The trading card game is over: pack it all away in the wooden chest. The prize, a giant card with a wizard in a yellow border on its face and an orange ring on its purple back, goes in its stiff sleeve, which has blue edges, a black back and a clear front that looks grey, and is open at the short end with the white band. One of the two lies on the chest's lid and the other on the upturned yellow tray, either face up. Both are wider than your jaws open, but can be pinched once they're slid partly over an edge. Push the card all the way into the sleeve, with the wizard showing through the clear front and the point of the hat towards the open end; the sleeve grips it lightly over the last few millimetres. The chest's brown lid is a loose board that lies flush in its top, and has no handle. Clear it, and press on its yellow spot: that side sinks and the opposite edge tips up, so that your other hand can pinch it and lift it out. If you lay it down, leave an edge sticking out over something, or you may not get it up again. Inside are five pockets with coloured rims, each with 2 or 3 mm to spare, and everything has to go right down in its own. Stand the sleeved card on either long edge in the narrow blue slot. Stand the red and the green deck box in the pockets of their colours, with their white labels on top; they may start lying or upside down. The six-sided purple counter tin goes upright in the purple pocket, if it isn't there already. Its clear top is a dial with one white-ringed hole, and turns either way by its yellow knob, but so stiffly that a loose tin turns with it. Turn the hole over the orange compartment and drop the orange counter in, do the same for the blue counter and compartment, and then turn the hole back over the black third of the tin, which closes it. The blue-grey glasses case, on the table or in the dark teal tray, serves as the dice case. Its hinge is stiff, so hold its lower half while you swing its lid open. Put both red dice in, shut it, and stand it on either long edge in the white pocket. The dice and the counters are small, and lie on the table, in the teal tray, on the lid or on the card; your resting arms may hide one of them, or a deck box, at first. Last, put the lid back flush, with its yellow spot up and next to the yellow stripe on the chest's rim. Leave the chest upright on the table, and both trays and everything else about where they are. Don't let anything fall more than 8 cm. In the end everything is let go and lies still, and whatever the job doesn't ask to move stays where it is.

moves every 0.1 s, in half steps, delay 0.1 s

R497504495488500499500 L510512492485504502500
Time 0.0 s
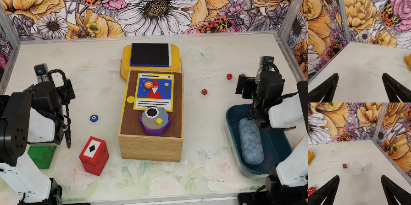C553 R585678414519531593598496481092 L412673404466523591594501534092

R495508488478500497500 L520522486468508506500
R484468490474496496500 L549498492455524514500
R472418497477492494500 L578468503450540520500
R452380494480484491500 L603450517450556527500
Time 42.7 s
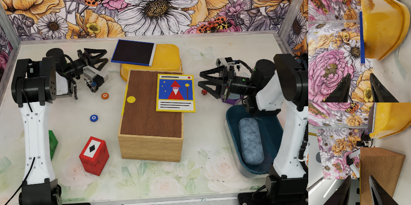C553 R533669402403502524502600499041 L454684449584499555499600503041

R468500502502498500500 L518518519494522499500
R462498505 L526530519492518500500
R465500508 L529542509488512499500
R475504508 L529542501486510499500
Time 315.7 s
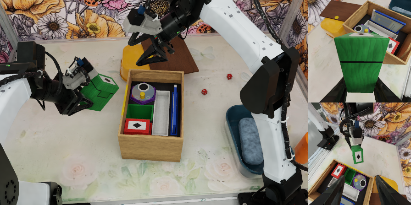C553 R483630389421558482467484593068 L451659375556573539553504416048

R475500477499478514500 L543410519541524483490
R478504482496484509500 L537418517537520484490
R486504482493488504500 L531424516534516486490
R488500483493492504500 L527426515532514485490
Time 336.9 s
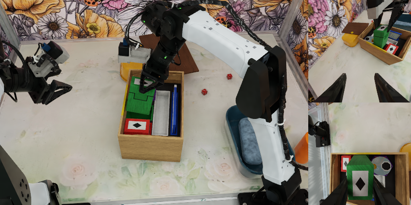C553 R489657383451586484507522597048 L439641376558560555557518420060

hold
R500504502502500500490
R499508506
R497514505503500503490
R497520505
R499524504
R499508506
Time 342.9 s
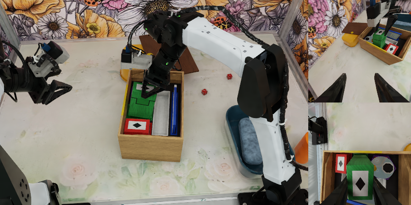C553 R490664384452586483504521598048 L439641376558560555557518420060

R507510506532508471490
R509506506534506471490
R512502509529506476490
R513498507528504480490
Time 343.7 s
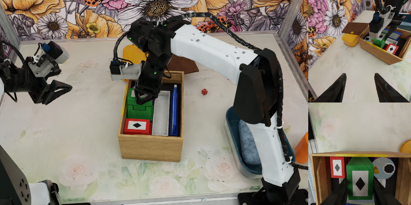C553 R487667382466594496507507600048 L439641376558560555557518420060

R505492503516502492490
R502496500516502494490
R498498500514502495490
R499500498514502495490
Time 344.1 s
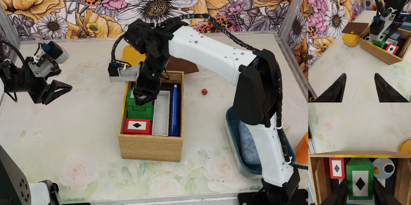C553 R487667381468595499507504600048 L439641376558560555557518420060

R495504497513500497490
R491506494511500499490
R491504494511500499490
R489504493510500500490
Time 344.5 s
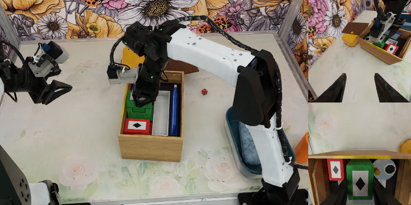C553 R486669381469595500508502600048 L439641376558560555557518420060

R487508493510500502490
R485510492510500502490
R485502492509500504490
R485498492509500504490
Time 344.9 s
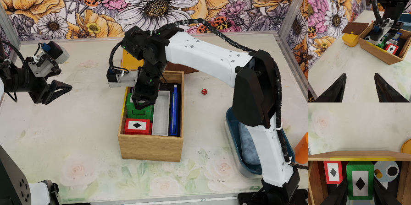C553 R486672381471596501508502600048 L439641376558560555557518420060

R485500492509500506490
R485504494509500506490
R485504494509498506490
R485498494509498506490
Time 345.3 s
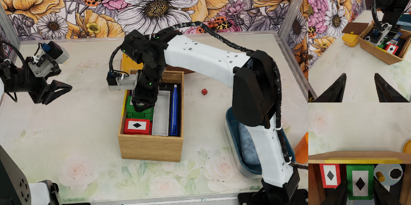C553 R486675381471596501508501600048 L439641376558560555557518420060

R485498494509498506490
R487500493509498506490
R487504493509498506490
R487504493509498506490
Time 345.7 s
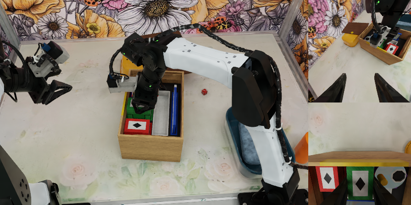C553 R486678381471596501508501600048 L439641376558560555557518420060

R487502493507498506490
R490500489507498506490
R493500488505498503490
R495502486
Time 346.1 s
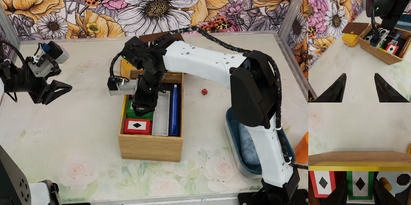C553 R486680381471596501508501600048 L439641376558560555557518420060

R495498486
R495498488
R495498488
R495498488
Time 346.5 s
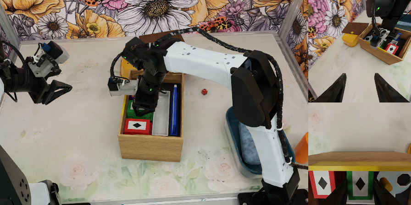C553 R486680381471596502508501600048 L439641376558560555557518420060

R495498488
R495498488
R495498488
R494498490
R496498493
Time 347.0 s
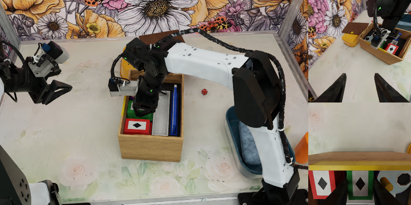C553 R486680380470595503507499600048 L439641376558560555557518420060

R497498495
R497498495
R497498497
R497498497
R499498498
R499498498
R499498498
R497498497
R499498498
R499498498
R499498498
R499498498
R499498498
R499498498
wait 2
R499498498500500500514
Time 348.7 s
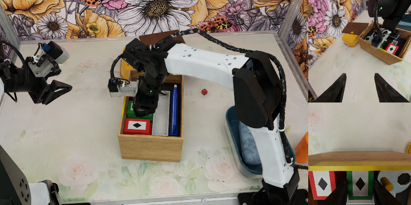C553 R486680380470595504508498600048 L439641376558560555557518420060

R498498500500500500509
R500498500500500500508
R498498500
R496496501
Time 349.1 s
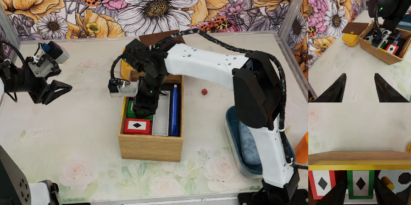C553 R486680380471596504508498600057 L439641376558560555557518420060

R496496501
R496498501
R496496501
R496498501
R496498501
R496498501
R496498501
R496498501
R496498501
R496498501
R496498501
R496498501
R496498501
R496498501
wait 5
R508494494497500497500
R515488489494500492500
R520460486492502492500
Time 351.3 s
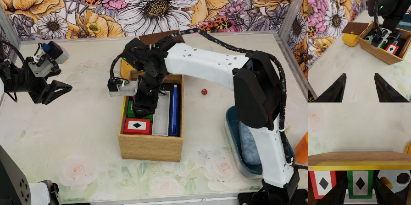C553 R486678380470595504508498600057 L439641376558560555557518420060

R527438482492502490500
R541426492492512490500
R557424502492520490500
R594446519490538489500
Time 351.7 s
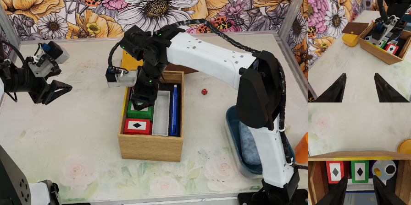C553 R486668380470595504509498600057 L439641376558560555557518420060

R624466533489554487500
R651488538487566484500
R662510530484570482500
R663526514483570479522
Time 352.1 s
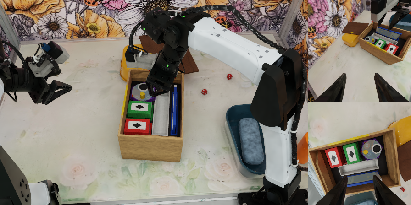C553 R502659385472596508534502594057 L439641376558560555557518420060

R662528505484570480522
R662530495484572480512
R660530488486572482500
R656536477486574482500
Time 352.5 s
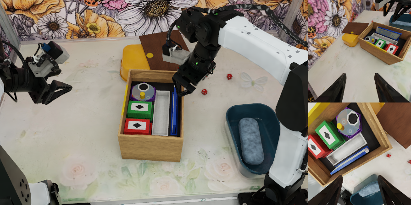C553 R528661386482598510568506573078 L439641376558560555557518420060

R654542468486574482500
R646548460486574482500
R641552455485574484500
R630560448485570484500
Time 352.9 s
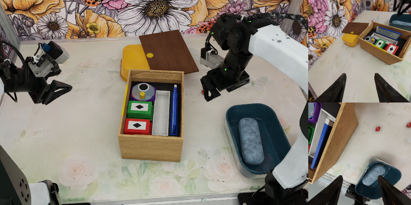C553 R550666380489599508591506542078 L439641376558560555557518420060

R621564444487566484500
R603566443489560485500
R592568447491554487500
R576572453491544487500
